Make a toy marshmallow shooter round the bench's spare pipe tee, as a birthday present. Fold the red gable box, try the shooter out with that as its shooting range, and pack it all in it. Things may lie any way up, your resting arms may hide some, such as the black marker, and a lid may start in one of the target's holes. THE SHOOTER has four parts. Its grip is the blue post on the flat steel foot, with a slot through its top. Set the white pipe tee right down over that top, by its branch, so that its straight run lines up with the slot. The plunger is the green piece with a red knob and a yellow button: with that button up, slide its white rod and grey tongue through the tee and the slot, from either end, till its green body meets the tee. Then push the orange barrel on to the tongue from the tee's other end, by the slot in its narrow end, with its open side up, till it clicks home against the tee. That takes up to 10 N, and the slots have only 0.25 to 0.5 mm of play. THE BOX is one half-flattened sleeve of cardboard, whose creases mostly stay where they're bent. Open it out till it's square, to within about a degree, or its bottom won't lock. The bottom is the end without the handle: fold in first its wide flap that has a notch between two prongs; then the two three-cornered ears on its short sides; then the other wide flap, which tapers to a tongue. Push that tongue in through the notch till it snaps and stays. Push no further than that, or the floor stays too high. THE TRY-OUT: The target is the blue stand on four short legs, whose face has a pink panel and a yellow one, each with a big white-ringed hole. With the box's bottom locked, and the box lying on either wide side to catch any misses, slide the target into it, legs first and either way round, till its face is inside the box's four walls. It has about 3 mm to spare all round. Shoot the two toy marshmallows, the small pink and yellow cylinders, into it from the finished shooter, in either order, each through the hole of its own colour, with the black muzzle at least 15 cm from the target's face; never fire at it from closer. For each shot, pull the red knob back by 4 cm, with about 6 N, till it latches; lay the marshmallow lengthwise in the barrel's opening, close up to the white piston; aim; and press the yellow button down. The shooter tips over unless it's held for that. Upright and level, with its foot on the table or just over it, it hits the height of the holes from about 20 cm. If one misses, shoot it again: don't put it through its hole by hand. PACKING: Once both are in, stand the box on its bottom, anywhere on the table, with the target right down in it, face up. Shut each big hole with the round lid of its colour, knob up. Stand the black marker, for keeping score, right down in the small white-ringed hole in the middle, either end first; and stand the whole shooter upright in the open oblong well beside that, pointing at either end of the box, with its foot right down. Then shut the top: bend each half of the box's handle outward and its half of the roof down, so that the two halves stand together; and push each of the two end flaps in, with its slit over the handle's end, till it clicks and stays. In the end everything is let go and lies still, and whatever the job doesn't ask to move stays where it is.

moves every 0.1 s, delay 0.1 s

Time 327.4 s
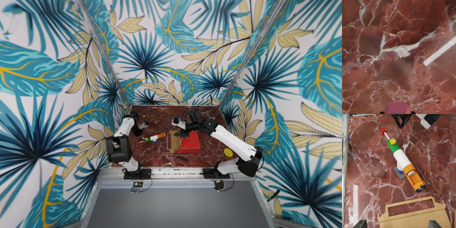C551 R509653332425565512516500599055 L433699349500600502571501430020

L536485508499506501500
L536485506498506501500
L536485505498506501500
L536485503498506501500
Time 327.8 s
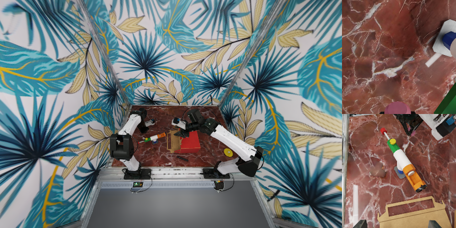C551 R509653332425565512516500599055 L447694353501600502562501422020

L536485500499506501500
L536486498499506501500
L536486496499506501500
L536487494499506501500
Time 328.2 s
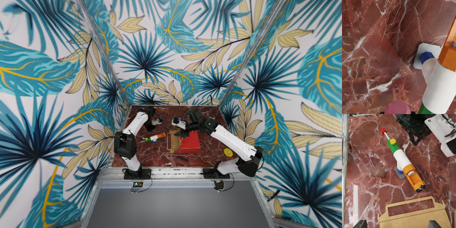C551 R509653332425565512516500599055 L461689354501600502553501415020

L533487494499505502500
L522491495499503502500
L516492495499501502500
L512494494499501502500
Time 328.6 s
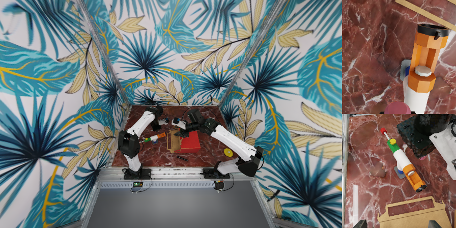C551 R509653332425565512516500599055 L474686353502600502545501410020

L512494495499501502500
L512494495500501502500
L509495497500501502500
L506496498
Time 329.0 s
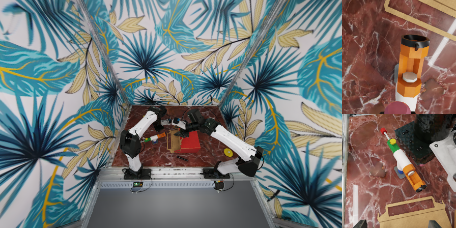C551 R509653332425565512516500599055 L479684351501600501541500409020

L505497499500500501500
L504497499
L505497499501500501500
L505496499
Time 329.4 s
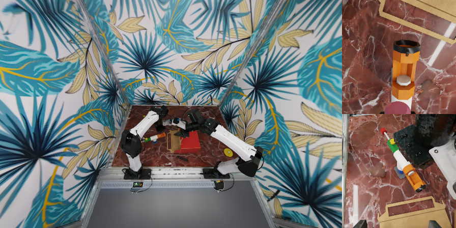C551 R509653332425565512516500599055 L481683350501600500539500408020

L503497500
L500498501
L498499502
L498500502
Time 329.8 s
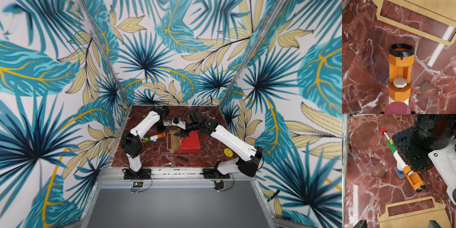C551 R509653332425565512516500599055 L483683349502600501539500408020

L498500502
L498500502
L498500502
L498500502
L498499502
L498499502
L498499502
L498500502
L498500501
hold
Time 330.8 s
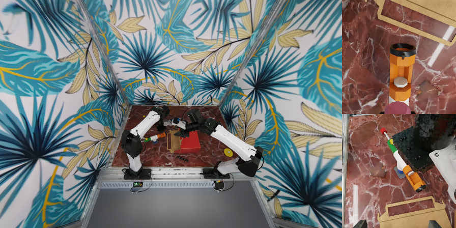C551 R509653332425565512516500599055 L483683349501600501540500408020

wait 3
L499510500500501501500
L500517499500503501500
L500519499500503500500
L501519499500504500500
L502515501502505499500
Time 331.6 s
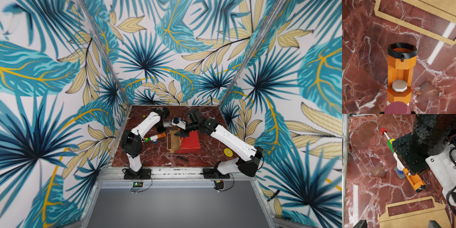C551 R509653332425565512516500599055 L482687349499600499540500408020

L502514501502505499500
L502512500502505499500
L502508501502505498500
L502507501502504498500
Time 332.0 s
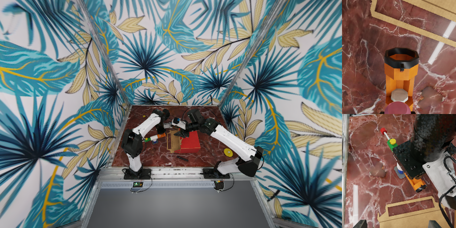C551 R509653332425565512516500599055 L482692349499600499538499408020

L502507500502504499500
L502508499502503499500
L501507499502503499500
L501504500502503499500
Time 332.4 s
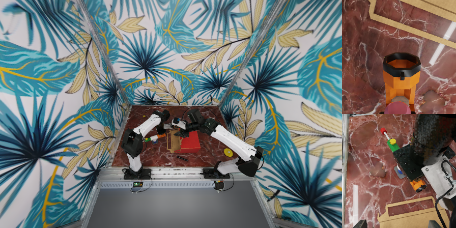C551 R509653332425565512516500599055 L482694349499600499537500407020

L501501500502503499500
L501499500502503499500
L500499499501503499500
L500499499501503499500
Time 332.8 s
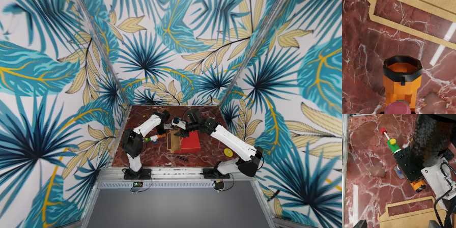C551 R509653332425565512516500599055 L482695349499600500537500407020

L500499498501503499500
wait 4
L500498499
L501497500
L501496500
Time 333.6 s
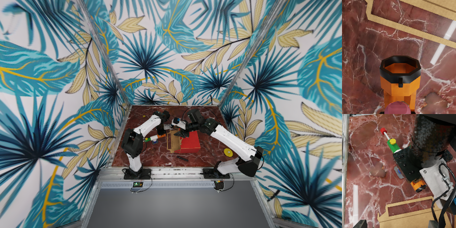C551 R509653332425565512516500599055 L482696349499600499535500406020

L501496500
L501500499
L501505499
L501504499
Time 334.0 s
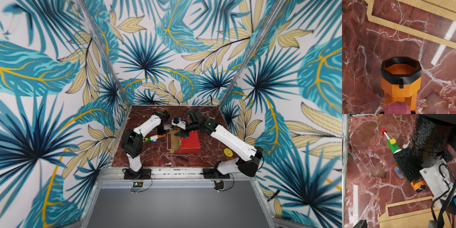C551 R509653332425565512516500599055 L482696349499600500535500406020

L501505501
L501504501
L500506500
L501506500
